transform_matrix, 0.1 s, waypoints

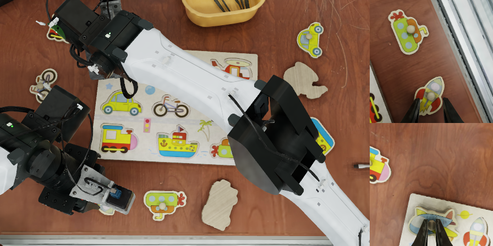R 378 115 33, 42 6 -91, 17 -99 1, 11. L 121 143 38, -18 -39 -90, -92 38 1, 31. Camera -2 5 850, 30 -1 -96, 0 -100 1
right matrix: 0.894 0.166 0.415 0.378 0.155 -0.986 0.060 0.115 0.420 0.011 -0.908 0.033; gripper: 0.011
left matrix: -0.342 -0.923 -0.176 0.121 -0.835 0.384 -0.394 0.143 0.431 0.013 -0.902 0.038; gripper: 0.031

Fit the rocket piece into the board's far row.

right matrix: 0.896 0.154 0.417 0.375 0.144 -0.988 0.057 0.113 0.421 0.009 -0.907 0.031; gripper: 0.000
left matrix: -0.348 -0.922 -0.170 0.123 -0.834 0.387 -0.393 0.142 0.428 0.005 -0.904 0.029
